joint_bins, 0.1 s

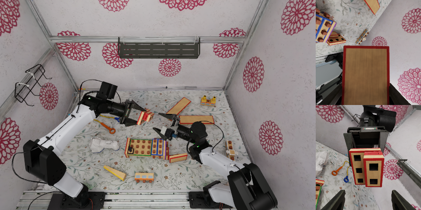R joints 24 72 28 51 -41 -39, 277 -59 268, 41 91 10, 62 -36 70, 72. L joints -23 94 87 -47 56 -79, 298 20 284, -2 -89 -46, 59 -38 72, 63. Camera -130 -65 890, 63 1 -77, 0 -100 -1

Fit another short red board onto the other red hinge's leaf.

128 129 128 130 128 129 199 128 128 128 128 128 128 61
